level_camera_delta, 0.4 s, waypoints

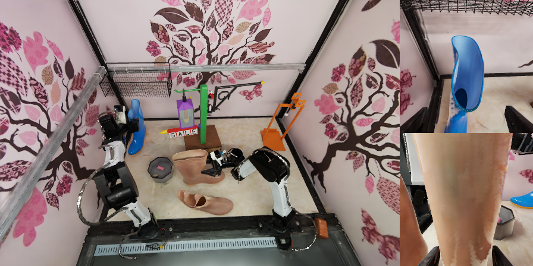R 13 763 397, -98 -4 -21, -21 4 98, 54. L -388 640 621, 1 33 94, 100 -1 0, 87. Camera 911, 0 77 64, 100 0 0

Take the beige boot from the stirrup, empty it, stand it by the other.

R499517500496500497461 L500500500500500500501
